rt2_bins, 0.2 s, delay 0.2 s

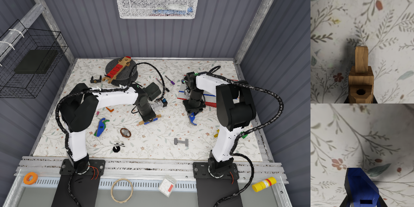R 276 -218 36, -14 0 -99, 23 -97 -3, 32. L 248 1 29, 3 -21 -98, -89 -46 7, 22. Camera -189 -47 818, 56 3 -83, 3 -100 -1

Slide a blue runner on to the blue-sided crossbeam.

0 136 141 136 138 107 143 255 130 138 133 129 136 134 255
